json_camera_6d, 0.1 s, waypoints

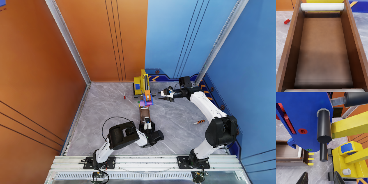R 154 26 795, -88 13 46, -6 -98 18, 37. L 61 237 910, -11 -57 82, 99 -9 8, 78. Camera 874, 0 -65 -76
{"right": {"position": [0.154, 0.026, 0.795], "rotation": [-0.480, -0.132, -0.867, -0.055, -0.982, 0.181], "gripper": 0.037}, "left": {"position": [0.061, 0.237, 0.910], "rotation": [-0.030, -0.820, -0.572, 0.993, -0.090, 0.077], "gripper": 0.078}}

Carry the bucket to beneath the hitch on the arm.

{"right": {"position": [0.154, 0.026, 0.795], "rotation": [-0.478, -0.127, -0.869, -0.055, -0.983, 0.174], "gripper": 0.036}, "left": {"position": [0.068, 0.237, 0.908], "rotation": [-0.030, -0.819, -0.573, 0.995, -0.080, 0.062], "gripper": 0.037}}
